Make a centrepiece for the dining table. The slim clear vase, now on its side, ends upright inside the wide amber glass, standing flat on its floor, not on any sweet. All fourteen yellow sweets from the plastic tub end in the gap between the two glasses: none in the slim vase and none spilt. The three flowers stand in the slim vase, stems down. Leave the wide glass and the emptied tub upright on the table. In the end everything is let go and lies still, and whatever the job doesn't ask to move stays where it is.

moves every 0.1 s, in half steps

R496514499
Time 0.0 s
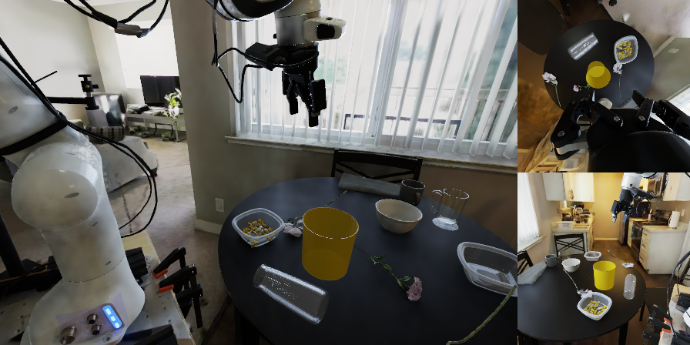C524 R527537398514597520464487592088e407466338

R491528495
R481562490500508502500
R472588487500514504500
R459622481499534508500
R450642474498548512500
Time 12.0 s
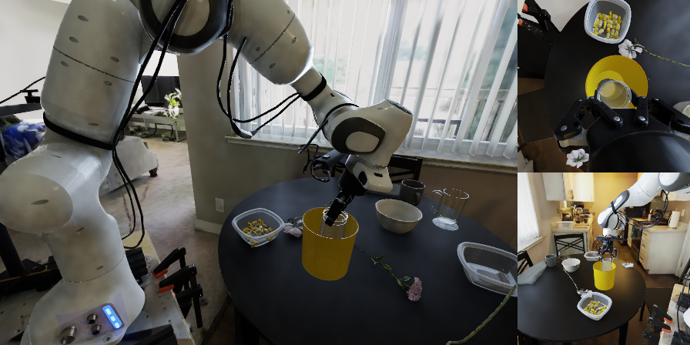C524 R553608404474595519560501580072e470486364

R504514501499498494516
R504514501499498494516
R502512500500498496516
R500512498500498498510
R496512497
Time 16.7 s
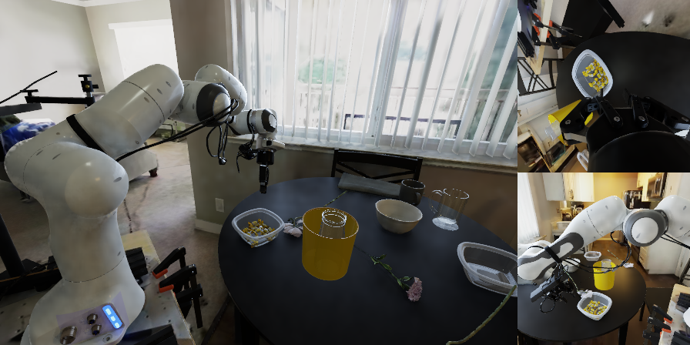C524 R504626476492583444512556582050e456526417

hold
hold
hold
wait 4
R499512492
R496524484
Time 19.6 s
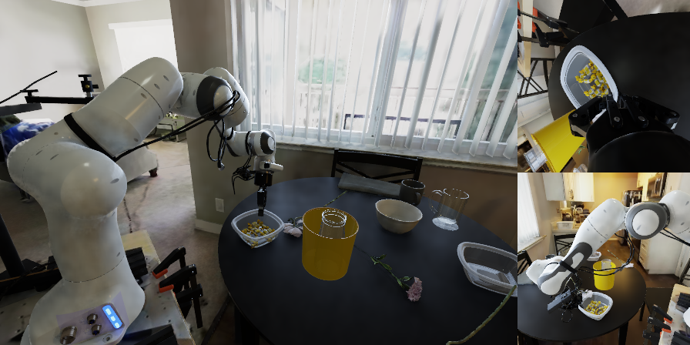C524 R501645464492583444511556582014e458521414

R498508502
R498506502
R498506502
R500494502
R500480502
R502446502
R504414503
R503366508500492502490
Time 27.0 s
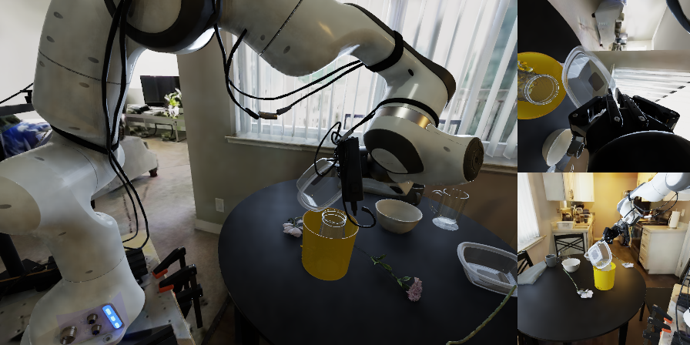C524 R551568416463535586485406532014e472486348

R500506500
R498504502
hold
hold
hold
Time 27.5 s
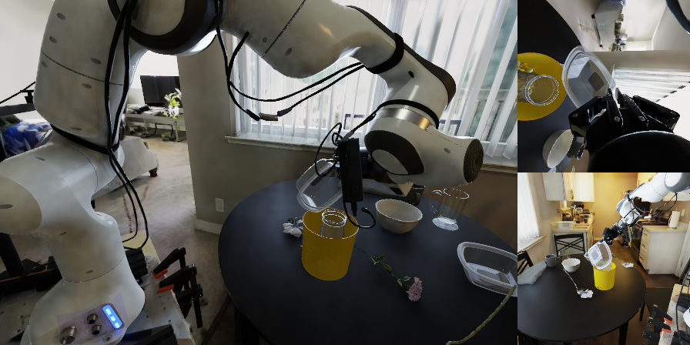C524 R551569416462535586486406532014e473486349

hold
R500500496
hold
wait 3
R493486507498500498490
R490470515496500499490
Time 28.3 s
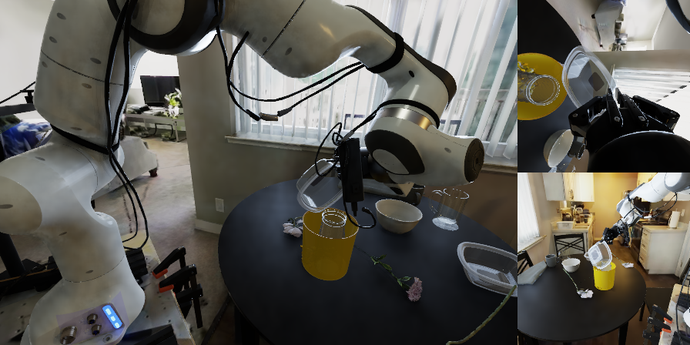C524 R551569416462536585486407533014e472486349

R476448547485500492490
R461430577472500487490
R440430616453502478490
R421436643438504469490
R394460650429508465490
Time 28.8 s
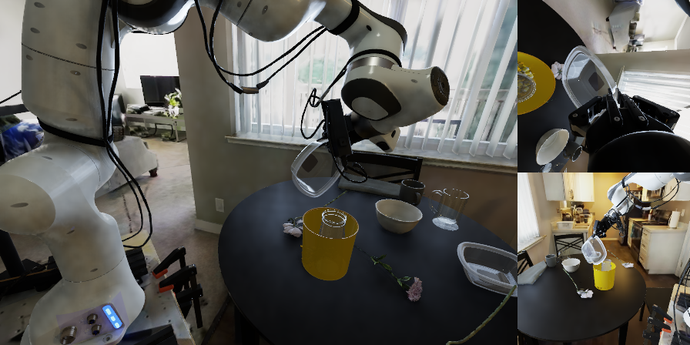C524 R544557434464557574477418553014e460478356

R377480644425510461490
R372512621425516463490
R377536598427520463490
R396558573434522468490
R415568559438522471490
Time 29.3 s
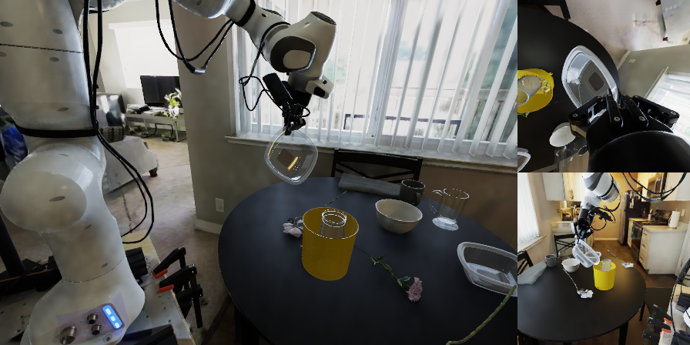C524 R521559459484591537469460586014e440469364

R432578549442522475490
R443584547443522477490
R448602551439522477490
R449616559435524480490
R449644557426524485490
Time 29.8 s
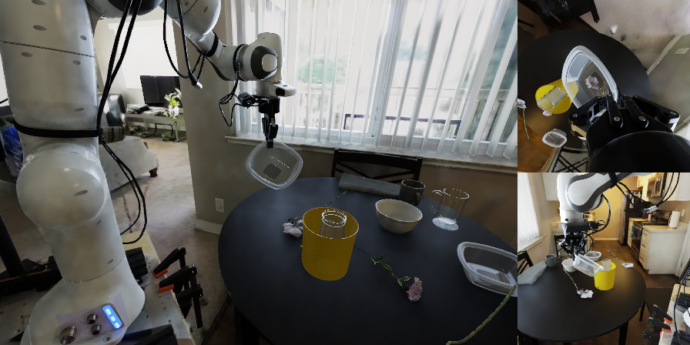C524 R508575465502600496480505598014e441474375

R452662554418526488490
R463682543416528492490
R472696534419532494490
R482704518437538500490
R485708508458544501490
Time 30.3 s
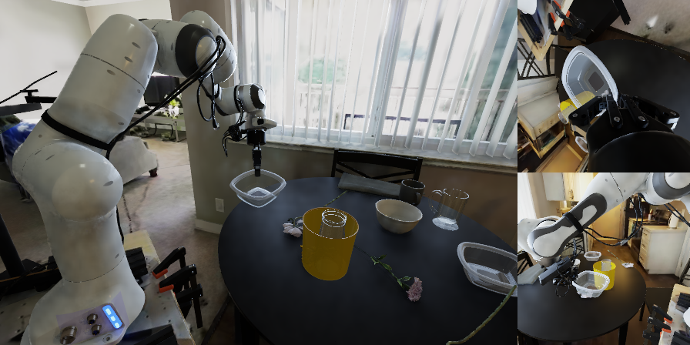C524 R498607468502586448500552586014e453498402

R486700502476536503490
R482686500489526505490
R476652505497516506490
R476628515503508506490
R478592521505504505490
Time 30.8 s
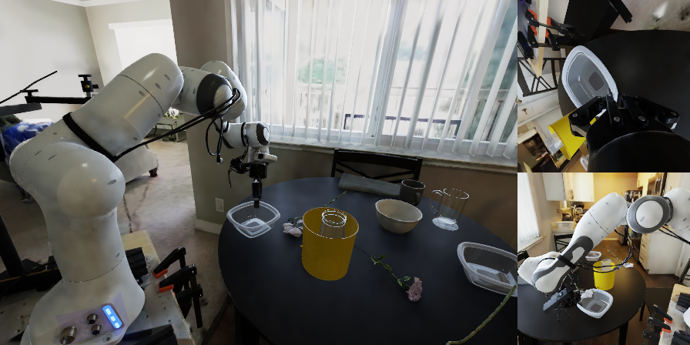C524 R497638465495580440512560579014e458519413

R481568523507502505490
R485542522507502505490
R486526520507502505490
R486518518507502505490
R486516516507502505490
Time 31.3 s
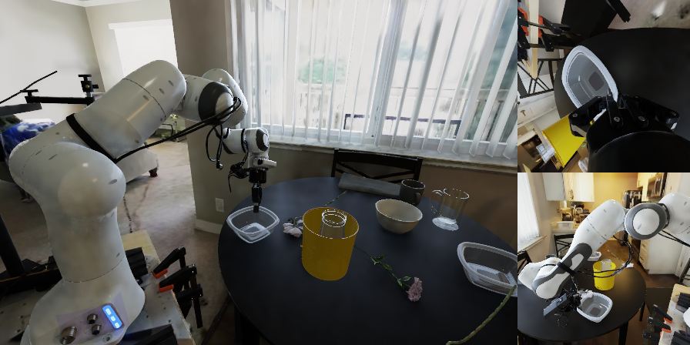C524 R497642466496580441513559579014e458523415

R484516514505500507531
R483516512505500507531
R487516510505500505531
R493512507502498504521
R499506504502498504513
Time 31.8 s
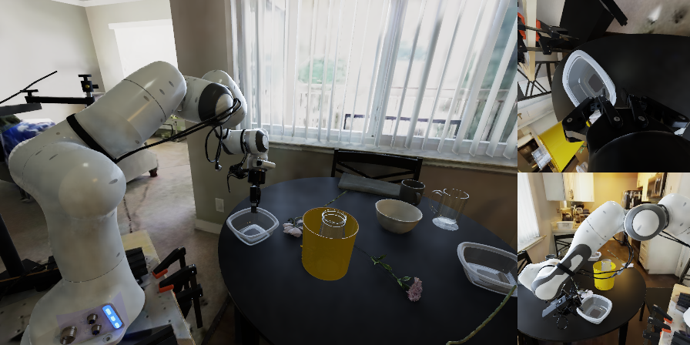C524 R495644468493581442513558580043e458524415

R500502502
hold
hold
hold
hold
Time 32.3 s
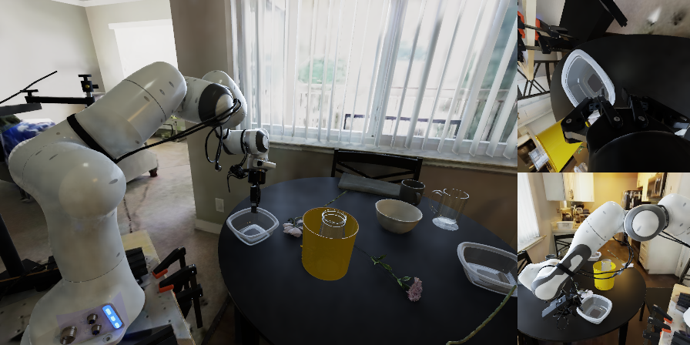C524 R495644468493582443512558581045e458524415

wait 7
R501486508
R502472518
R502448532
R501430542
R523410537503494494495
R546400531509486489495
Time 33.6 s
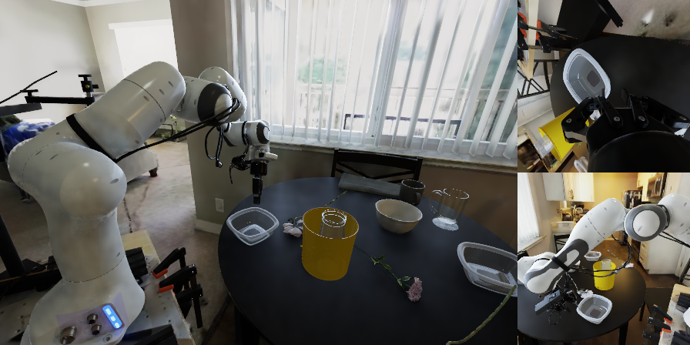C524 R498636475495584446512554583042e457522415

R578406498519476475500
R605412473528466464500
R620422445533456454500
R621426418534452449500
R619434405534448445500
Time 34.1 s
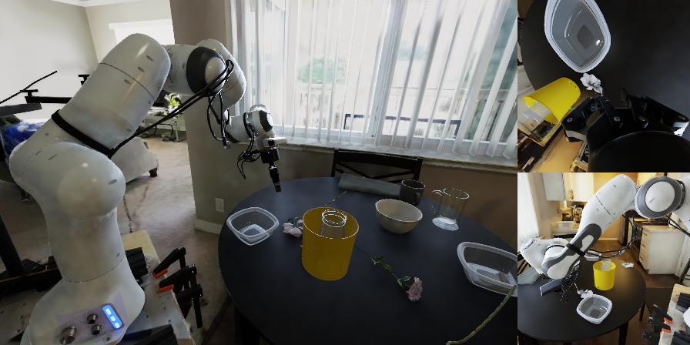C524 R523623477529590467503533594040e456505407

R612444399531450444500
R591474408526458450500
R575502420521466461500
R542526446513478478500
R520536469507488489500
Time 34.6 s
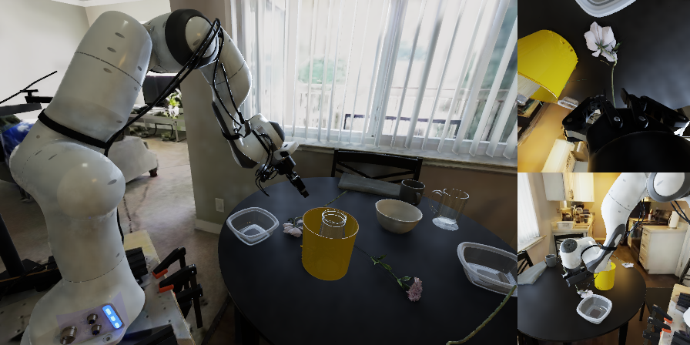C524 R545621462558581490488521597040e455494398

R501526492503494496500
R491516507
R489508511
R491504509
R495502507
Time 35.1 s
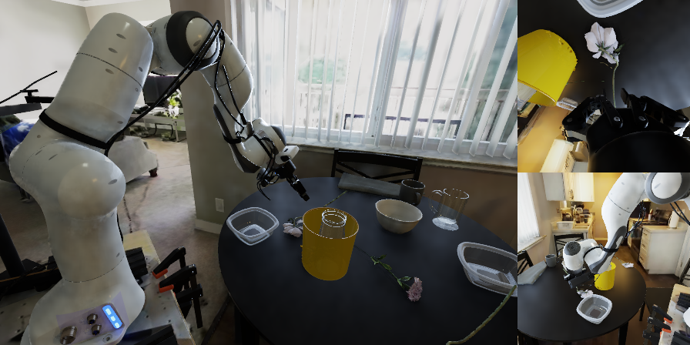C524 R545623461558581491487520597040e456495398

R497502504
R497502504
R496504502
R496502500
hold
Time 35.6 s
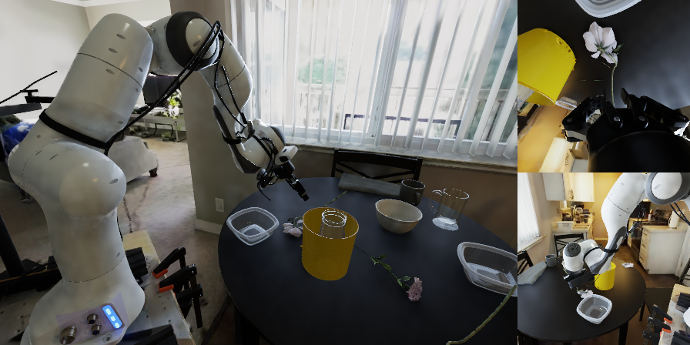C524 R545624462559580492486520597040e455495399

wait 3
R504514498
R508528497
R520562498
R532590498
R545604502
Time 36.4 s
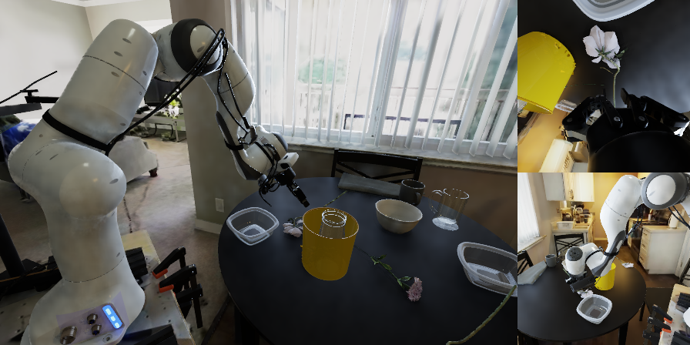C524 R546631460559580492486520597040e457499401

R551608508
R548588512
R542568515
R532538516
R526518517
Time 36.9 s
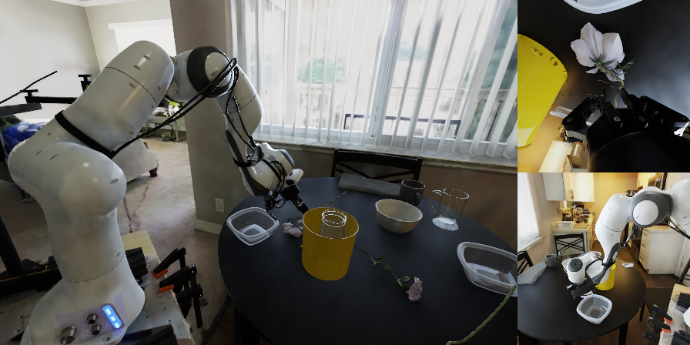C524 R551645459559580491486521597040e462510406

R520506514
R515500510
R513500508
R513502506
R511504505502500500460
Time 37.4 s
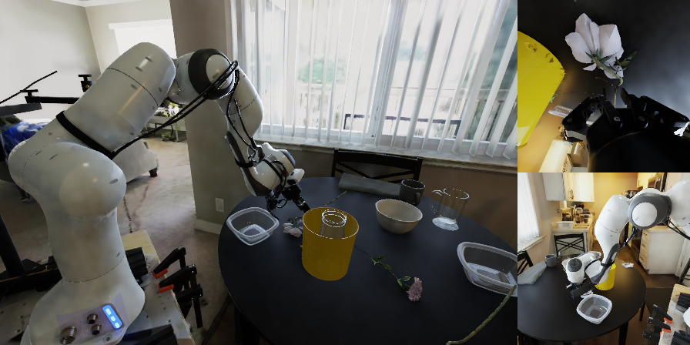C524 R553645461560580492486520597039e462512406

R506506503500500500460
R500506504500500500464
R497504504500500502473
R496500502500500500482
R498498500500500500491
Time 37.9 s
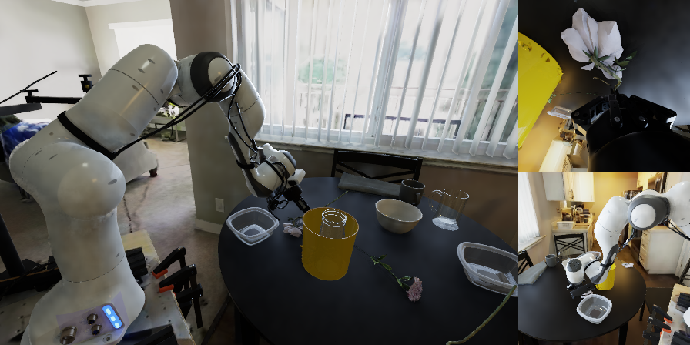C524 R553646461560580492486520597004e463513406

hold
hold
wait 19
R498482500
R499466504
R497428510
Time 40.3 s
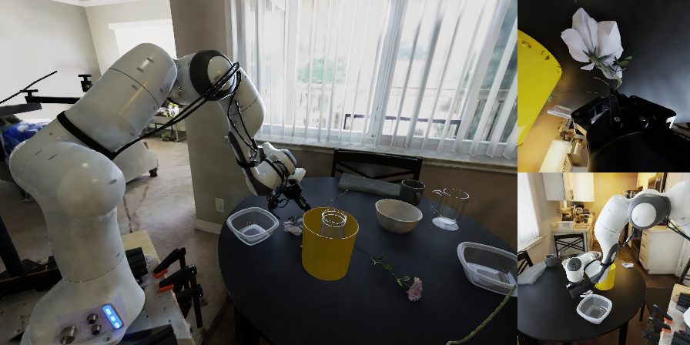C524 R554644462560580493486519597004e462511406

R494396515
R490358515488490499497
R486334514480478499497
R485332508465458494497
R484340500453444492497
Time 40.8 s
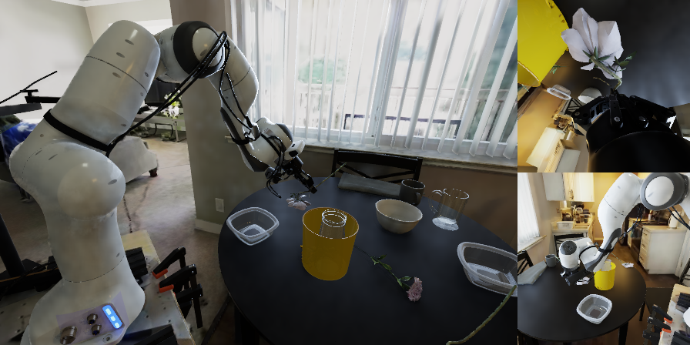C524 R555617468565576495474528592004e457497400

R483362494440436489497
R485378492436432486497
R485388492432430484497
R487392492429432483497
R489392489427434481497
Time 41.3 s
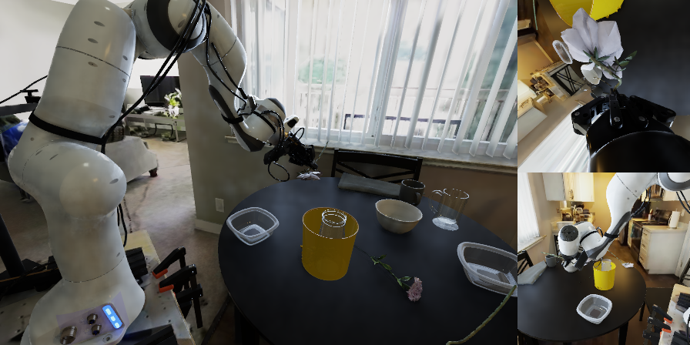C524 R555593468575566497446563556004e450486392

R491390489425436479497
R492388483423438479497
R493388479421440478497
R496390466419444478497
R497392458419446478497
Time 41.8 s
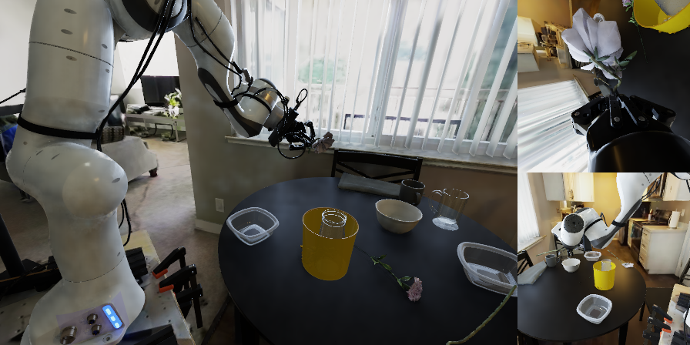C524 R555571466584554500446584498004e443478383

R497400444417450478497
R498406432416452476497
R500420415414454476497
R500432405412456477497
R501450395410460477497
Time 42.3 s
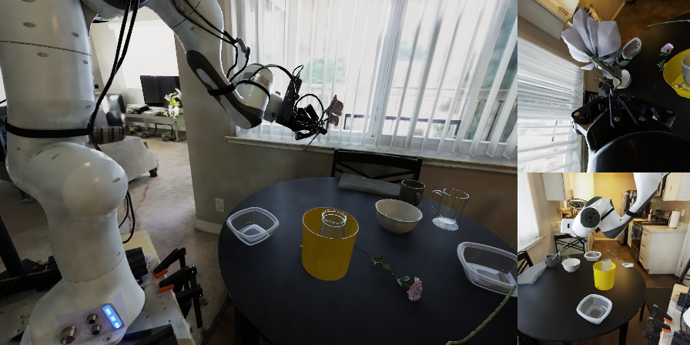C524 R557555454592539503470575440004e437471372

R500460389410464475497
R502472383410466475497
R503478381410470475497
R507486360414474476497
R509490344416478476497
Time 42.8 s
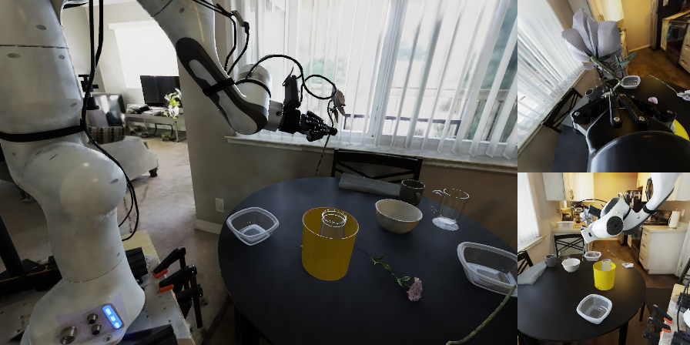C524 R559550432597524506497533406004e432467360

R508500342439486483497
R507506346460492489497
R503506381479496495497
R501504411488500498497
R500502450
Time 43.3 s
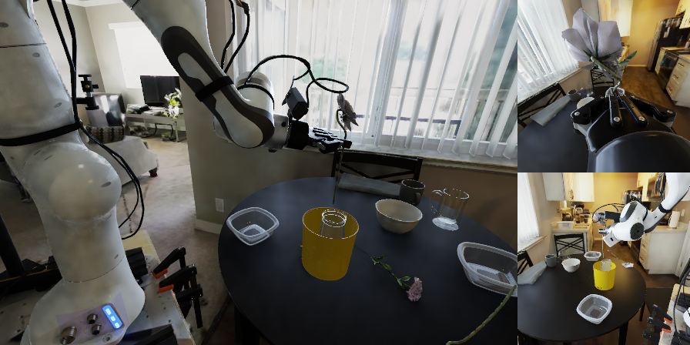C524 R561552408598519506504511401004e428465350

R499500478
R503498492
R505498493
R505498495
R505498495
R505498495
R505498495
R505498495
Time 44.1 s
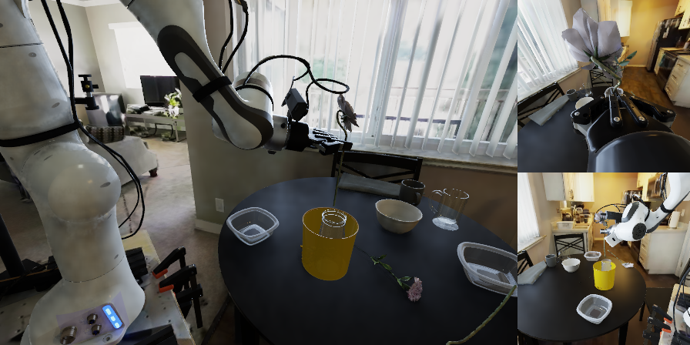C524 R561552406598519505503510401004e427465349

R504498500
hold
hold
hold
hold
hold
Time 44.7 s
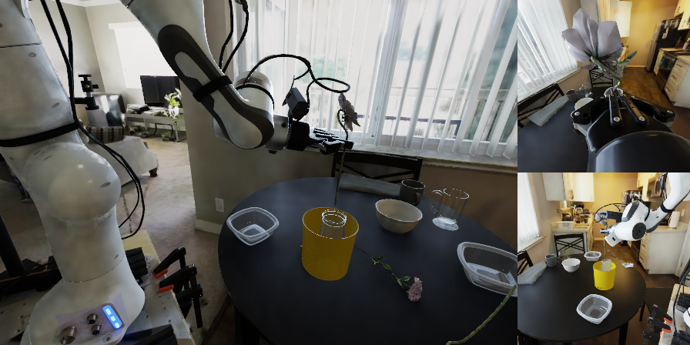C524 R561551406598519505503510401004e428465349

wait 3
R500520504
R503536508499500504497
R505576509
R508612513497500504497
R510642513495500505497
R512656515494498503497
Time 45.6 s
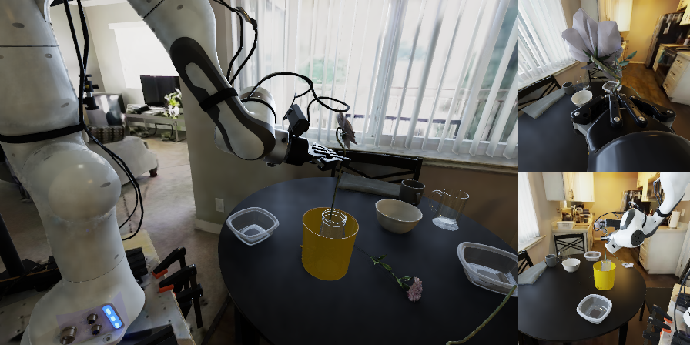C524 R561566406597525504502507400004e433467356

R512660517494498501497
R512660517494498499497
R510646515496498499497
R508632515498498498497
R508600513
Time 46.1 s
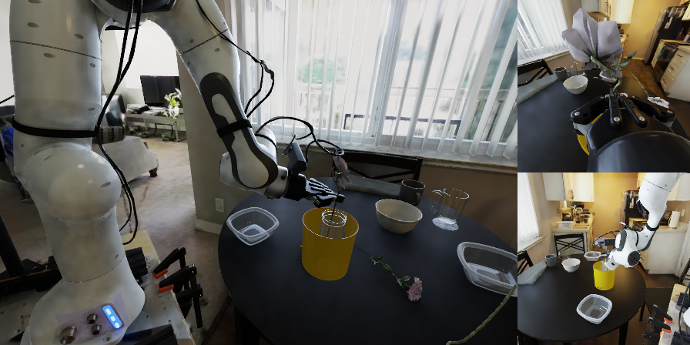C524 R560593405596529502501502400004e446474373

R508572513500496496497
R508540513501496494497
R506518513503496494497
R504506514505496493525
R503500512505496493525
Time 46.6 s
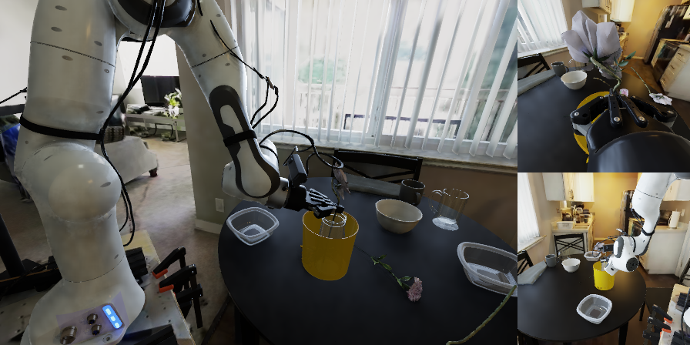C524 R561600406596529502502500400010e450478378

R501500510505496493522
R501502510503496494513
R499504506503498496500
R497506504
R496504502
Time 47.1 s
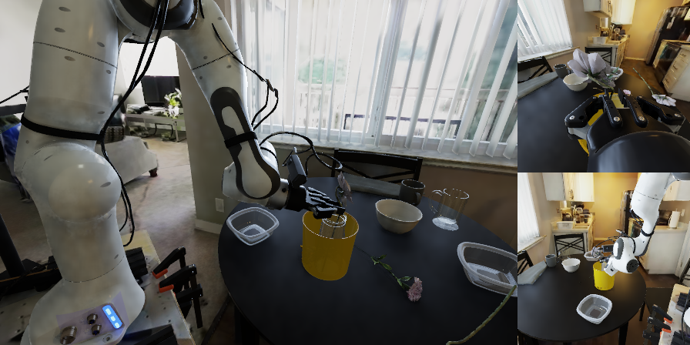C524 R561600407596527503503502400028e451479379

hold
hold
hold
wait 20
R486494498
R471488498
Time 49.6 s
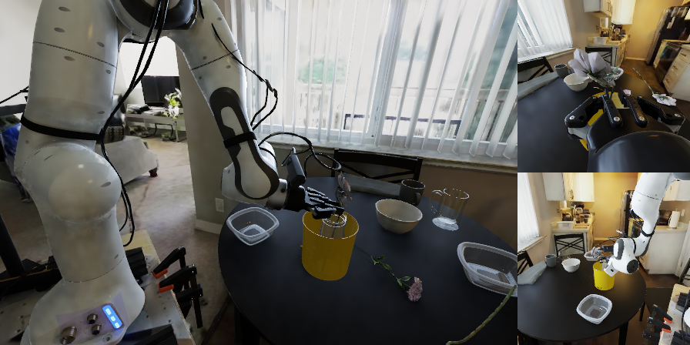C524 R560600407596527504503502400028e450478379

R447478497
R431470495
R415460478504504500512
R405454463508506501512
R458470435533518506509
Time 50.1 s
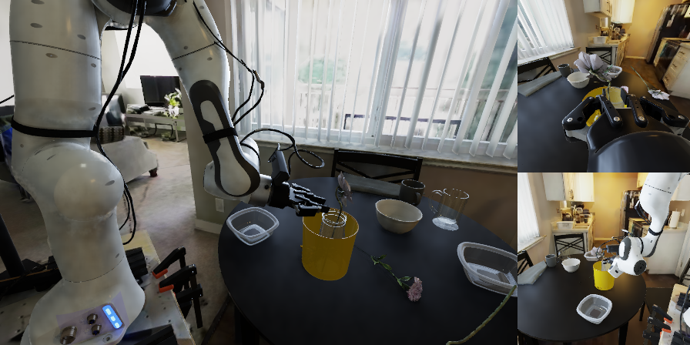C524 R548597405596528504503506400040e444473373

R511488414556528513500
R555502408572540515500
R576518412581544520500
R581524425585546520500
R583528437587548517500
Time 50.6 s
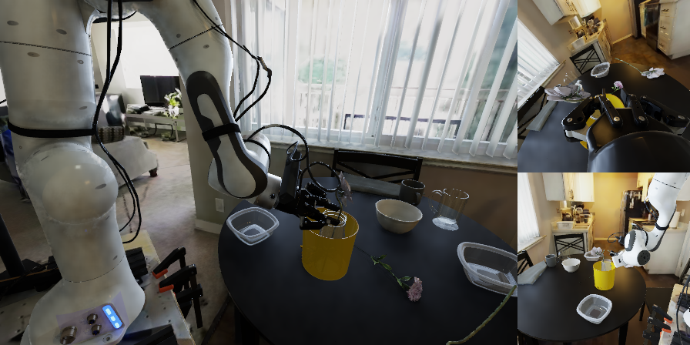C524 R555595389593536495477548416040e444471366

R586534443585550516500
R588542445584552514500
R590548444582556512500
R590550442580560512500
R590552442580564510500
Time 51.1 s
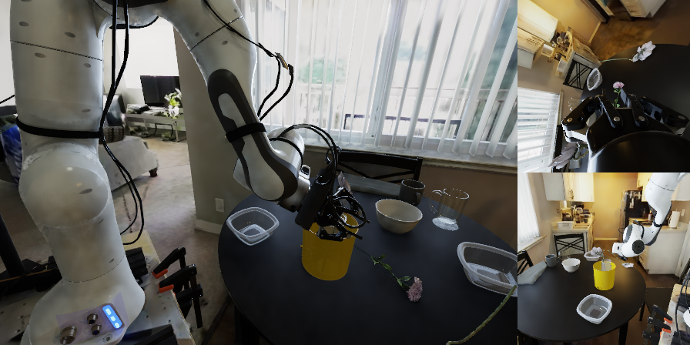C524 R567598376588546485452580463040e451474365

R590552444579564506500
R590554446577566503500
R588556449577566501500
R589560451574568499500
R589562453574570497500
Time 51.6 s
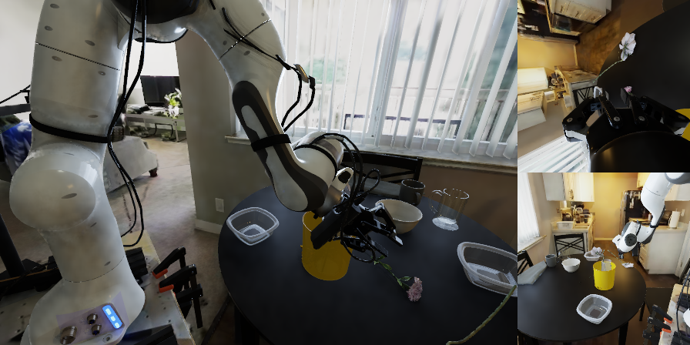C524 R580603363579554472451584525040e462480365

R589564453572570493500
R589564455571572491500
R593570452569572487500
R598576447567572486500
R604590445555560487500
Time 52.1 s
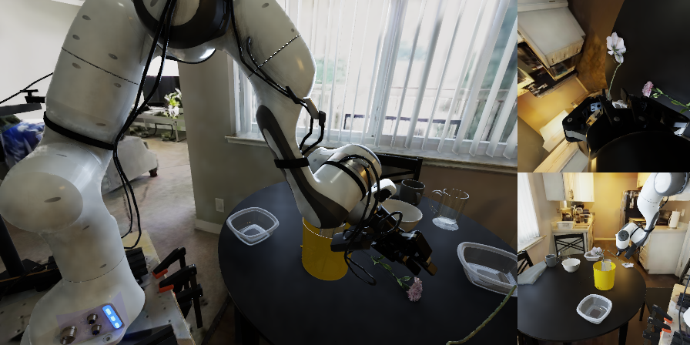C524 R593609351568561460483567572040e473489363

R610602444545548488500
R594600458529528492500
R577596474520514496500
R554574493514506498500
R537554507512502499500
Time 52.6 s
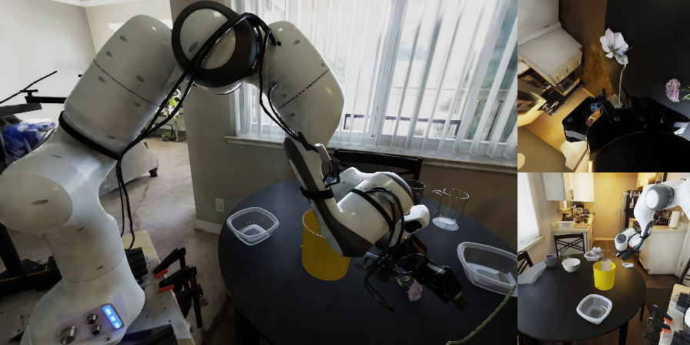C524 R605620342564563456499558582040e484501361

R528536513510500501500
R520528514508500501500
R515526510508500501500
R513528508508498503500
R511526505506498503500
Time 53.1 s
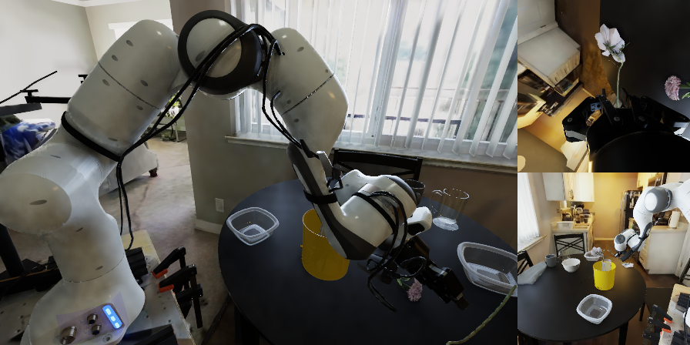C524 R607622344565564458499555583040e485503361

R508520501
R506512499
R502502502
R500498504
R498494502
